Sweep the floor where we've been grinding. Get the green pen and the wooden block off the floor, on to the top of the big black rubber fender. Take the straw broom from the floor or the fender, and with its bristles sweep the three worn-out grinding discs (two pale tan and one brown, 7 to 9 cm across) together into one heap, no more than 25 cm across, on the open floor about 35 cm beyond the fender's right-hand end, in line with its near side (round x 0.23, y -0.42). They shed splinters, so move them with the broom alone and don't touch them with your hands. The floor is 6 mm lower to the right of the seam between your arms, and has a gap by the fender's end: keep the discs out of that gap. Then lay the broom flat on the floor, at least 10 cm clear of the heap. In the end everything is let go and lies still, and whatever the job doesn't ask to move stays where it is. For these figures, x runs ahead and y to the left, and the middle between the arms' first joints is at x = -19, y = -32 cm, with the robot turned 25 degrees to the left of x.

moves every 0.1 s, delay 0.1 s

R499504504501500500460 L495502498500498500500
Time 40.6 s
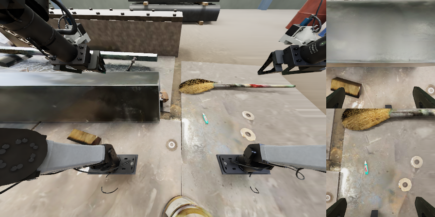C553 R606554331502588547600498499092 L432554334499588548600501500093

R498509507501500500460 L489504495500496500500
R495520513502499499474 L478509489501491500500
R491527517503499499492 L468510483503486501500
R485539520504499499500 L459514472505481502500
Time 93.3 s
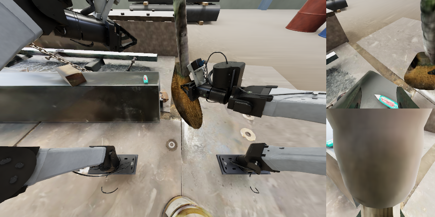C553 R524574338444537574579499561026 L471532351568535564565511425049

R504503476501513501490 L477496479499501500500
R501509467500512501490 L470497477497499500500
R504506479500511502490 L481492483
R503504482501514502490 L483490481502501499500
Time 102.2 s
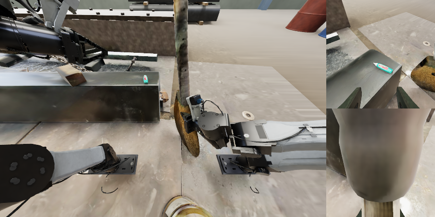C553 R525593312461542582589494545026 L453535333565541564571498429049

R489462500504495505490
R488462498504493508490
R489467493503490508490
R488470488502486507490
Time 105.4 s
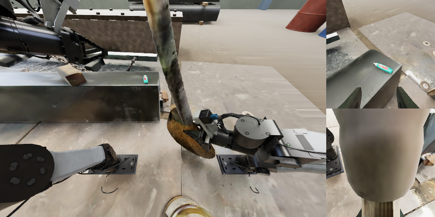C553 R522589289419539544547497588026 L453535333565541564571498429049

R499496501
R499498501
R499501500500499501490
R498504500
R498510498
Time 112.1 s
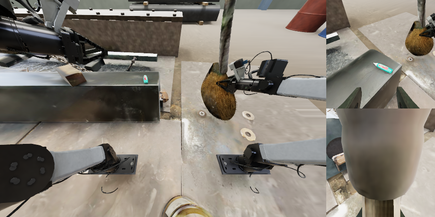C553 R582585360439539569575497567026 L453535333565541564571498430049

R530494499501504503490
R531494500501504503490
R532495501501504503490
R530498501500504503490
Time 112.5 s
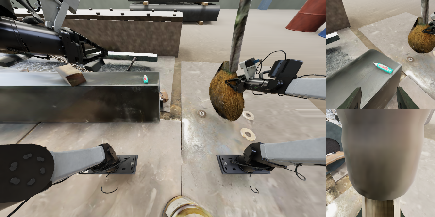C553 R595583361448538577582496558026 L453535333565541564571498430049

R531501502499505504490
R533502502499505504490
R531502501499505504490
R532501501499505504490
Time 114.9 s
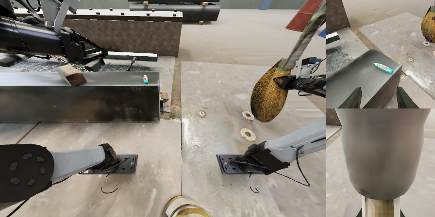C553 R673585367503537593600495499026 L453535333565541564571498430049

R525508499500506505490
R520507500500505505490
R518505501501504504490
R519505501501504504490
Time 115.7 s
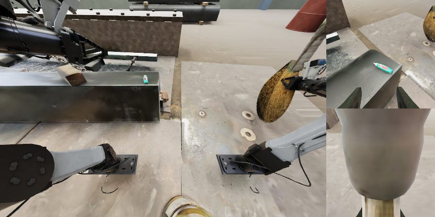C553 R685587367513537592599495488026 L453535333565541564571498430049

R512505500500503504490
R512505499500503504490
R510504498501502503490
R507505498501501503490
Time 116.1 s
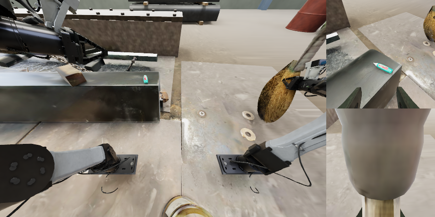C553 R687587367515537592599495486026 L453535333565541564571498430049

R504505499500501504490
R502506499500500504490
R502505500500500504490
R502505500500500504490
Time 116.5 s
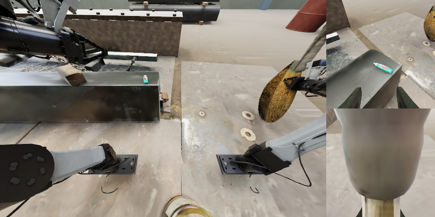C553 R688588367516537592599495485026 L453535333565541564571498430049

R501504499500500504490
R500503499500500503490
hold
R498499501
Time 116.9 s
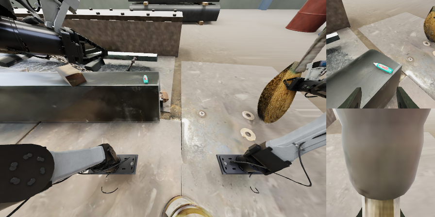C553 R689589366516538591599498484026 L453535333565541564571498430049

R498499501
R498499501
hold
hold
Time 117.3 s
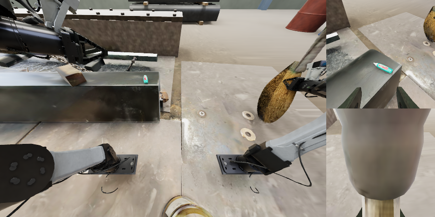C553 R689589367515538591599498485026 L453535333565541564571498430049

hold
hold
R501505500500498499490
R503511501501497498490
R504517501501497498490
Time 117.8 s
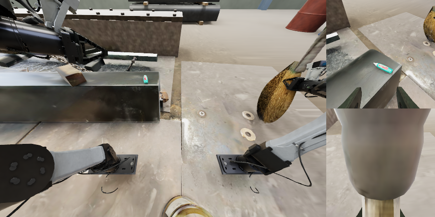C553 R689590367514537592599499486026 L453535333565541564571498430049

R505521500500497497490
R503517499500498498490
R501511498500498497490
R495510499
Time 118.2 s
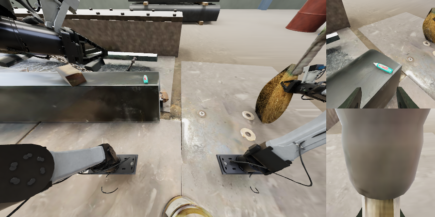C553 R690593368512535593599498488026 L453535333565541564571498430049

R489510499
R481511500
R474512500
R468512501497500501490
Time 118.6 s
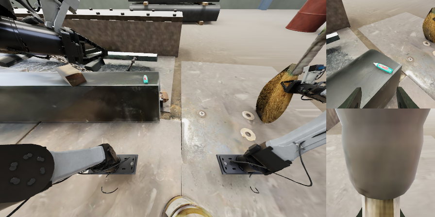C553 R689593367513534593599495488026 L453535333565541564571498430049

R463513503497500502490
R457513504497500504490
R454513504497500505490
R450513504497501506490
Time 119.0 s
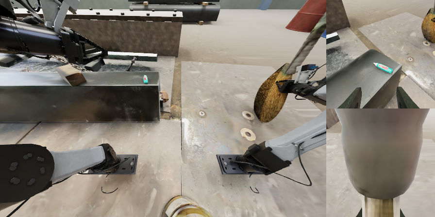C553 R680593369513533593599491489026 L453535333565541564571498430049

R448513503497502507490
R461512500497503507490
R461512499497503508490
R459512499497504507490
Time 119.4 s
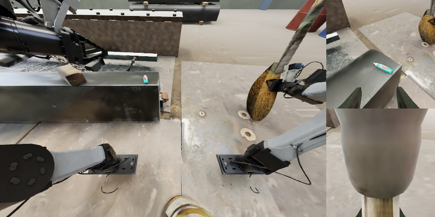C553 R668593372512533594599490491026 L453535333565541564571498430049

R462512498497504507490
R457512500497503507490
R456512499497504507490
R463512497497504507490
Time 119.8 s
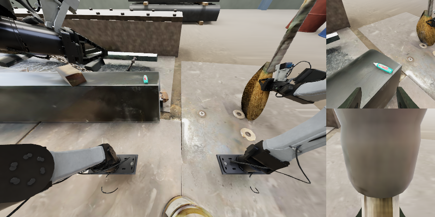C553 R656593374512534593599490491027 L453535333565541564571498430049

R460512497497504507490
R459511497498505506490
R465511496497505505490
R462512497497504506490
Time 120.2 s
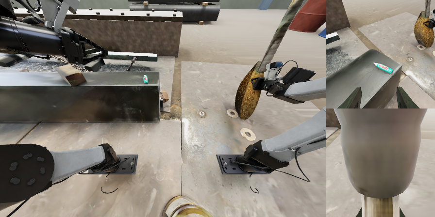C553 R644593376510534594599491492026 L453535333565541564571498430049

R462512496497505505490
R468511494497505505490
R465511495497505505490
R463511495498506505490
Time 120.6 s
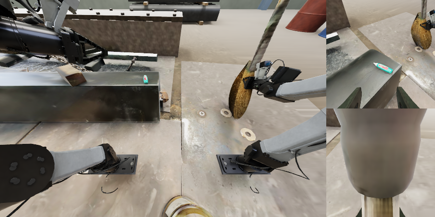C553 R634593377510535593599492493026 L453535333565541564571498430049

R469511494498505504490
R466511494498505505490
R465511494497506505490
R472511493497506505490
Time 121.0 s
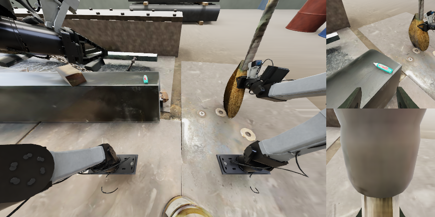C553 R622593379510534593599491492026 L453535333565541564571498430049

R473511493498505505490
R477510492498506504490
R479510491498506503490
R481509491498505504490
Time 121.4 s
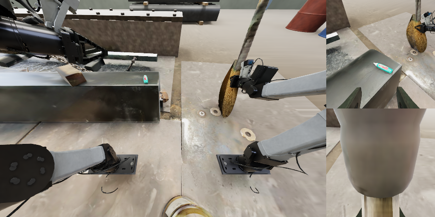C553 R613593381510535593599492492026 L453535333565541564571498430049

R493498489498505504490
R500487488498505503490
R503480489499505502490
R505472494501504501490
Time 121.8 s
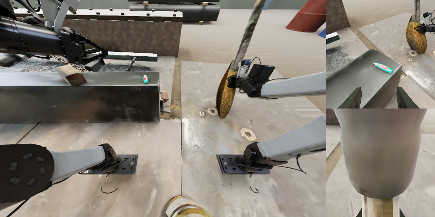C553 R611593378510540591600495492026 L453535333565541564571498430049

R510471495504504499490
R513471493506504498490
R522473484507506498490
R530477476505507498490
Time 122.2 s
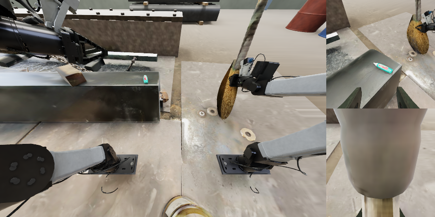C553 R613590377510540591599497490026 L453535333565541564571498430049

R534482468503507498490
R533492463501507498490
R530499463500506498490
R529501463500505497490
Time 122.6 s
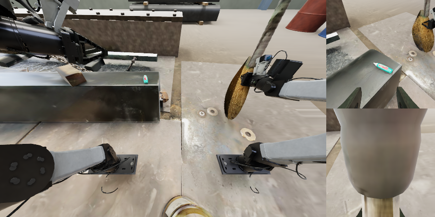C553 R625584368518537591598499482026 L453535333565541564571498430049

R529500463499504497490
R529499462499504496490
R519499471500502496490
R517501472500502496490
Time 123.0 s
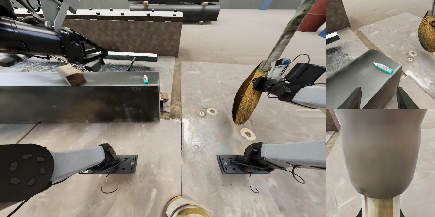C553 R637583358524538590597498475026 L453535333565541564571498430049

R519503470500502497490
R525505464499503497490
R518504471499502497490
R516504472499501497490
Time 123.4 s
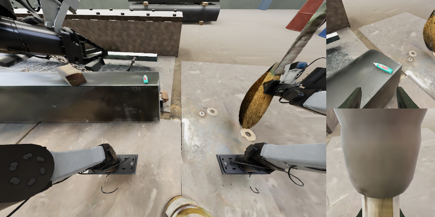C553 R646583349528537588596499470026 L453535333565541564571498430049

R517504471499501497490
R523505466499503497490
R515506474499502497490
R513507475499501497490
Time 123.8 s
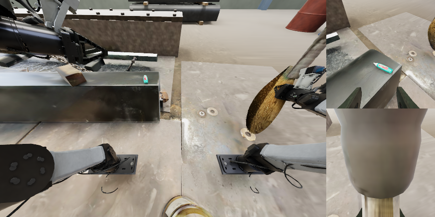C553 R655583341532537587594499466026 L453535333565541564571498430049

R515508473499500498490
R520510468498502498490
R521513469498502498490
R519513474498501498490
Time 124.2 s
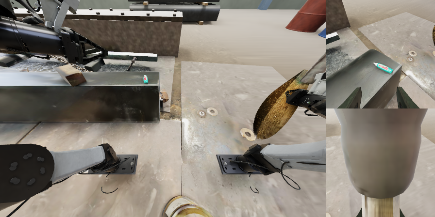C553 R663583332536536586592498462026 L453535333565541564571498430049

R516514479
R511510486
R508506489499499498490
R508503491500499497490
